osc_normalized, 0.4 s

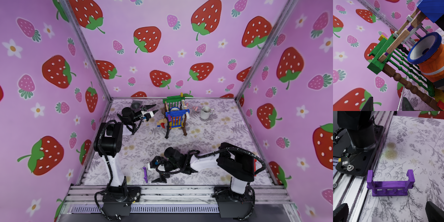R 98 139 74, -17 85 -49, 98 19 0, 94. L 453 131 220, 44 -89 10, -50 -34 -79, 34. Camera -124 55 882, 64 0 -77, 0 -100 -1

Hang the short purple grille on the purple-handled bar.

[0.007, 0.056, -0.027, 0.000, 0.000, 0.000, -1.00, 0.000, 0.000, 0.000, 0.000, 0.000, 0.000, 0.27]
